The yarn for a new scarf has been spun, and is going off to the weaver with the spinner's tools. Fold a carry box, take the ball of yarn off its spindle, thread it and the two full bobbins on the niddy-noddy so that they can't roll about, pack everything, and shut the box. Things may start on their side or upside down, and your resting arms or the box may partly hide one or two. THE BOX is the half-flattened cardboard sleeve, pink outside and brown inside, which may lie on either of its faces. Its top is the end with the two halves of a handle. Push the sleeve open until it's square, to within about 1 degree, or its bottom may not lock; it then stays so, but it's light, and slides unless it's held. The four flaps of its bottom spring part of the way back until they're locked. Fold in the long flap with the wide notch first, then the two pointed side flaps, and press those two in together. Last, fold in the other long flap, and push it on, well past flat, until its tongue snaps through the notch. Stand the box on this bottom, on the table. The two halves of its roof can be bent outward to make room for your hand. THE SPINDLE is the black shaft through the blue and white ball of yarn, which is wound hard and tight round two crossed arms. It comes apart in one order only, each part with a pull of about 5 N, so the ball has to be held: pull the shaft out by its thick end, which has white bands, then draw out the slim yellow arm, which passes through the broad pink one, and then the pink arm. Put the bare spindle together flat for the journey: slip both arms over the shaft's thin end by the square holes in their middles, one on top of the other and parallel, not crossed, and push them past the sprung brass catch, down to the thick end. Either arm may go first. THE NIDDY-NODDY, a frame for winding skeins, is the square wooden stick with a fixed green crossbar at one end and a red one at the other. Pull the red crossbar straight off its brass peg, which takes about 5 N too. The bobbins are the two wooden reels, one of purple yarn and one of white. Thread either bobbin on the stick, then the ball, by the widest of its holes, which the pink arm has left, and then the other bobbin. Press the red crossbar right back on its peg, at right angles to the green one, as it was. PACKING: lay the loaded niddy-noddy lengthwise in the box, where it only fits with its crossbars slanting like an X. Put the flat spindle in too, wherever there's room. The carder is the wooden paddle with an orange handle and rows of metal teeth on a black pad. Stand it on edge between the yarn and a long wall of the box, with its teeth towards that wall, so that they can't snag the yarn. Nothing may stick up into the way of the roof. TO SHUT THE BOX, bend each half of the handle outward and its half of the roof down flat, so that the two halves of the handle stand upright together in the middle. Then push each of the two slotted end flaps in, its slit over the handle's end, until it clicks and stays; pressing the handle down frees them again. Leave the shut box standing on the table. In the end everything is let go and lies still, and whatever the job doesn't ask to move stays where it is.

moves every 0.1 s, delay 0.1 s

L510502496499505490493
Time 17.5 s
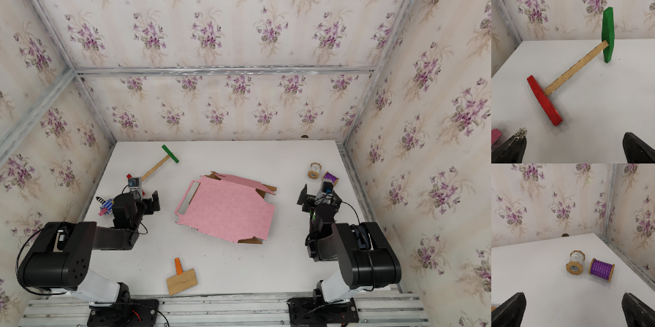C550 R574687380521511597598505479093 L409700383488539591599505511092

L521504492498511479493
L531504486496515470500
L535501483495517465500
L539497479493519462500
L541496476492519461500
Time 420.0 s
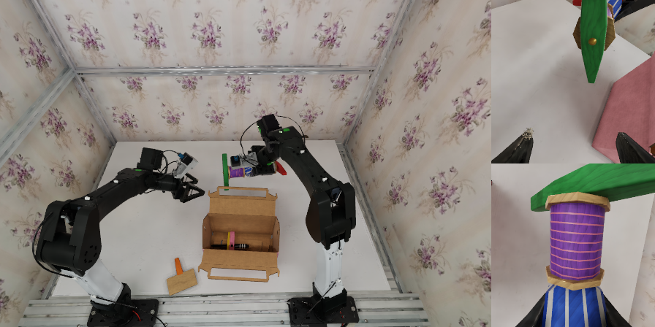C550 R509669390455585526483463591043 L463682374579557523546469417079

R477427465507512515490 L447518424490504525500
R480433456503513513490 L449519419489505525500
R489441446500514509490 L455520411487508524500
R497446440497516506490 L460521406485509524500
R507452438496517505490 L473524404484511524500
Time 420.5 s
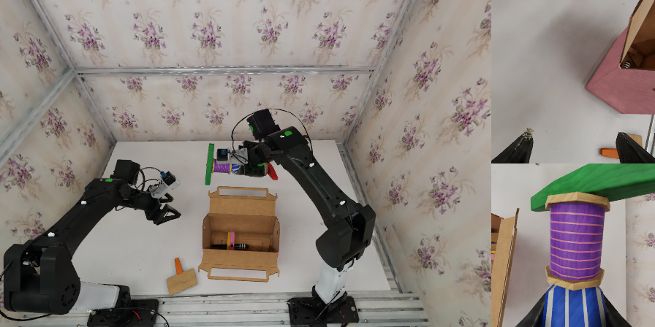C550 R500650371449580530498463593043 L446683351563575519549480415079

R513455438496518504490 L484528403483512525500
R514466442494515501490 L495533405484511527500
R513478445492513499490 L501536409486510528500
R507498449486507494490 L495538420492505528500
R502514451481503490490 L486539432497499527500
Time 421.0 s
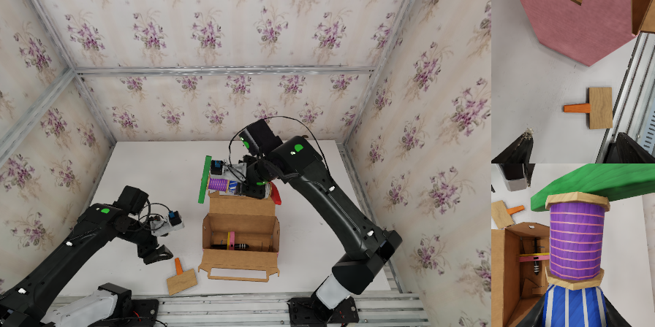C550 R501643346455586523507478597043 L449691319544590504534487407079

R500522459480500489490 L479535451501494523500
R498529466480498489490 L476530466503491519500
R499534484486499493490 L477522484502489515500
R500537496492499497490 L479516493500489511500
R499524502 L482512498499491509500
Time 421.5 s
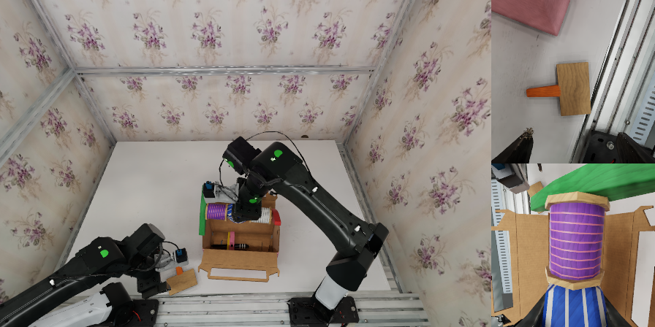C550 R501657333470595498503503600043 L448698306530595509534498406079

R495506505502500504490 L483511497499494508500
R494491508505500507490 L485510496498496507500
R495490506505500506490 L485510495498497507500
R498491505504500505490 L487508495498498506500
R498491504504500505490 L490505495498498505500
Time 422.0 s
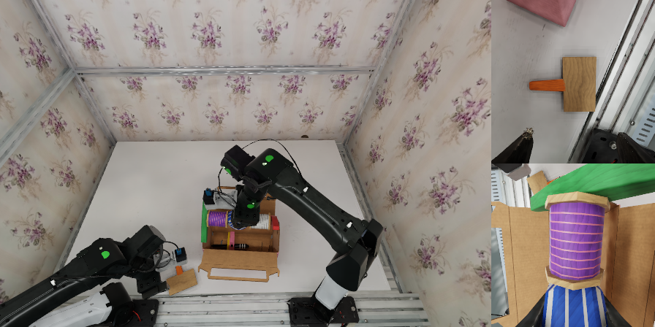C550 R500660333470595496503505600043 L445700306526596510538499408080

R499492503504500504490 L493503496498499503500
R500492502504500503490 L496502497
R501495500502500502490 L499501498
R501498500
hold
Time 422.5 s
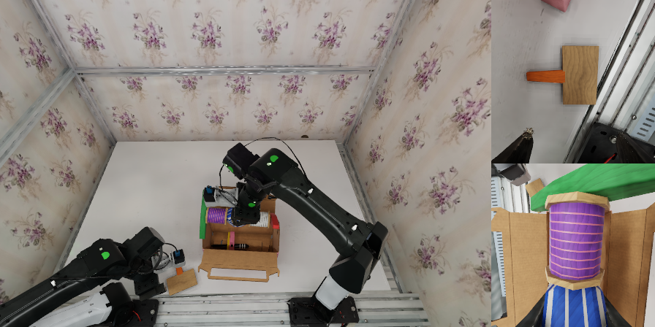C550 R500658334466594500504501600043 L443701305523597509539499408080

hold
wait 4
R501507502501499499490
R502511503502499498490
R502515504503498497490
R503513506505498497490
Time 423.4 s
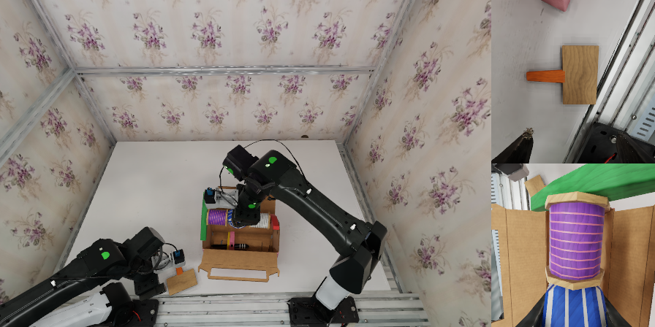C550 R501662334468595498502503600043 L443701305523597509539499408080

R503513507506498498490
R503514506506499498490
R502516505506499499490
R501518505505500499490
R500518505505500500490
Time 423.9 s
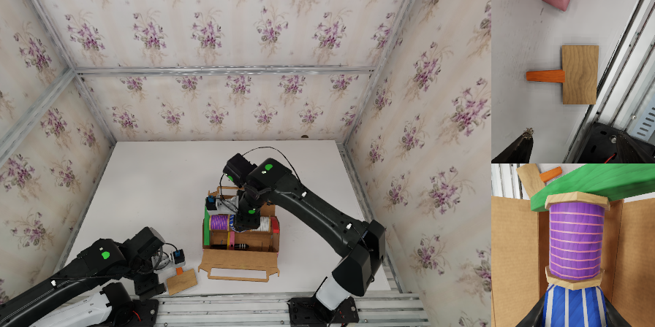C550 R502670335471596499501501600043 L443701305523597508539499408080

R499515505505500500490
R498511504505500501490
R498504504505500501490
R499502504504500501490
R499502504504500500490
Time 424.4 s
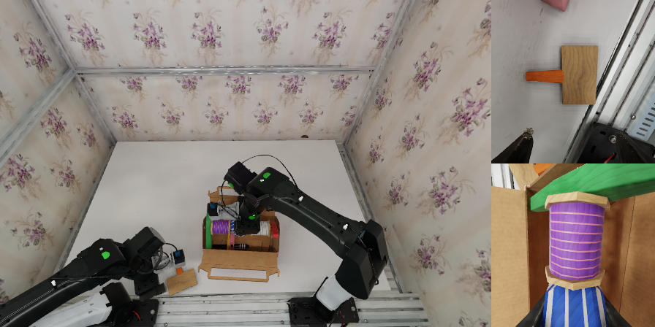C550 R502676335470596500501500600043 L443701305523597508539499408080

R500505502503500500490
R501506501
R501506501503500499490
R500503502503500500490
R500500502503500500490
